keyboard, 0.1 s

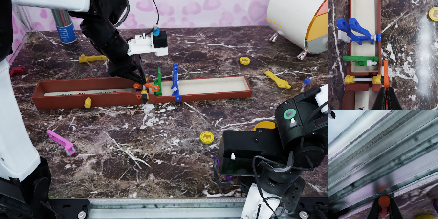R 183 526 258, 2 99 13, -83 -5 56, 12. L -66 438 532, 47 88 4, 6 1 -100, 5. Camera 540, -2 72 70, 100 2 0

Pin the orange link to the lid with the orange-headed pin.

R> x4 L> x5
